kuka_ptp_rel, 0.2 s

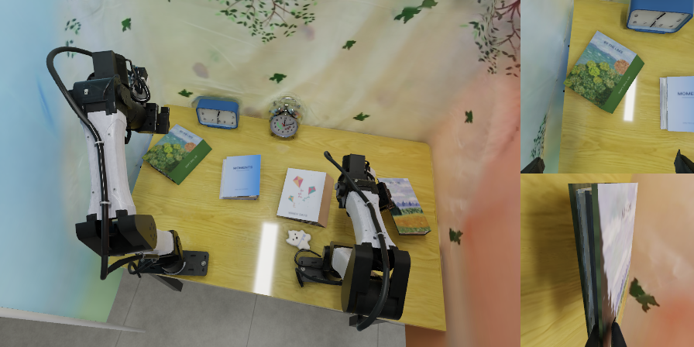R joints -5 60 29 -42 53 -25, 171 -379 115, 13 -81 -58, 13 -57 81, 7. L joints 12 78 98 -85 6 11, 274 276 310, 45 1 -89, 1 -100 0, 92. Camera -199 -29 952, 48 2 -88, 5 -100 0

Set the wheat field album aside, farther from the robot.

R: PTP_REL {A1 -0.15, A2 -0.19, A3 -0.03, A4 0.25, A5 -0.07, A6 -0.29}
R: GRIP(0.0)
